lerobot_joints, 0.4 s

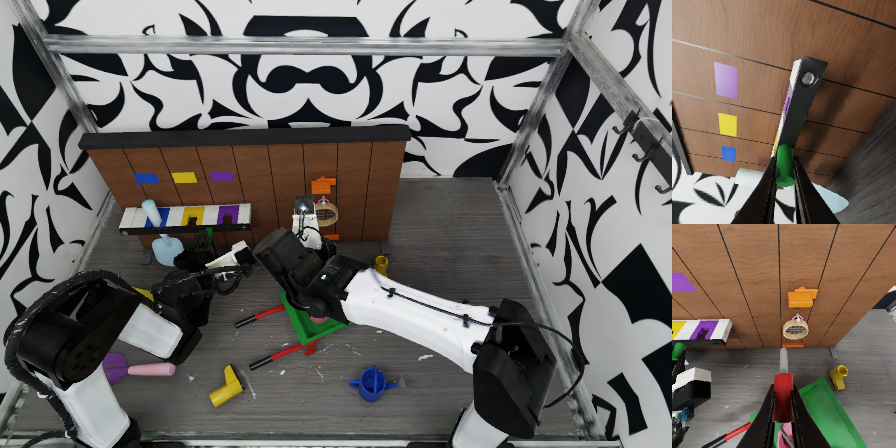R joints 56 94 76 -27 45 34, 339 -16 238, 86 3 -51, 4 -100 0, 16. L joints -24 103 25 80 -27 76, 408 212 157, 100 7 1, 2 -24 -97, 18. Camera -127 -58 870, 63 -2 -78, 0 -100 2
{"right_j1.pos": 56.3, "right_j2.pos": 93.6, "right_j3.pos": 76.4, "right_j4.pos": -26.9, "right_j5.pos": 44.5, "right_j6.pos": 33.6, "right_grip.pos": 17, "left_j1.pos": -23.9, "left_j2.pos": 102.5, "left_j3.pos": 24.8, "left_j4.pos": 79.5, "left_j5.pos": -27.3, "left_j6.pos": 76.0, "left_grip.pos": 19}

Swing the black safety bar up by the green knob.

{"right_j1.pos": 56.3, "right_j2.pos": 93.6, "right_j3.pos": 76.4, "right_j4.pos": -26.9, "right_j5.pos": 44.5, "right_j6.pos": 33.6, "right_grip.pos": 2, "left_j1.pos": -23.6, "left_j2.pos": 102.4, "left_j3.pos": 25.9, "left_j4.pos": 77.8, "left_j5.pos": -27.0, "left_j6.pos": 75.3, "left_grip.pos": 18}
